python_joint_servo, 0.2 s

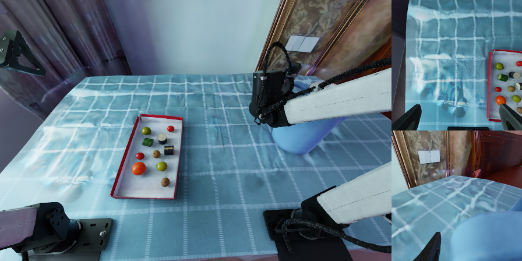R joints 18 94 39 27 68 21, 382 -352 148, 60 -78 -18, -78 -62 9, 39. L joints 12 77 98 -85 5 11, 271 352 301, 45 0 -89, 0 -100 -1, 94. Camera -17 -5 462, 60 -4 -80, -4 -100 2
right.servo_j([0.306, 1.649, 0.688, 0.468, 1.184, 0.370])
right.gripper.move(0.039)
left.servo_j([0.217, 1.337, 1.714, -1.482, 0.093, 0.195])
left.gripper.move(0.094)

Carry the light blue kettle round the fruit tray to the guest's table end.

right.servo_j([0.293, 1.678, 0.719, 0.457, 1.188, 0.390])
